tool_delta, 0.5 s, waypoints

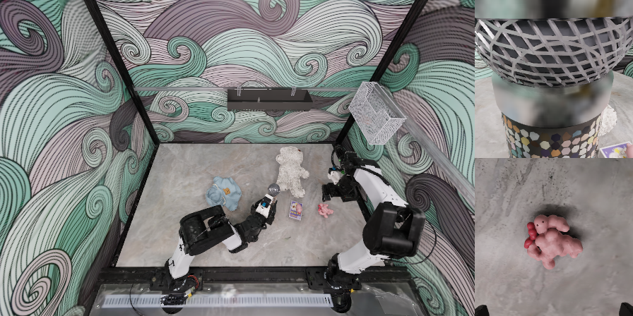R 427 761 406, 0 100 2, 100 0 0, 88. L 151 758 399, 55 2 84, 84 0 -55, 40. Camera 881, 0 76 64, 100 0 0

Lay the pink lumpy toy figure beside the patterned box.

R500500502500500500501 L502500499500500500527
